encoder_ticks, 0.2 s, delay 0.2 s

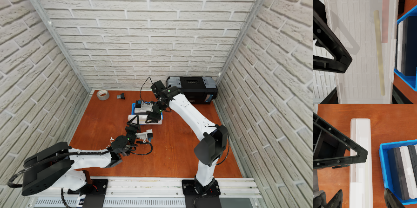R joints 33 107 109 -71 -28 -52, 312 -9 231, -1 56 -83, 100 0 -2, 59. L joints -57 88 27 62 -42 91, 304 47 208, 97 -25 1, 1 0 -100, 68. Camera -48 -57 800, 63 0 -78, 0 -100 1
2424,3270,3292,1236,1729,1460,59,1402,3049,2358,2755,1567,3084,68

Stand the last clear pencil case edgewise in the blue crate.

2424,3267,3292,1236,1729,1460,56,1402,3051,2356,2754,1567,3085,27
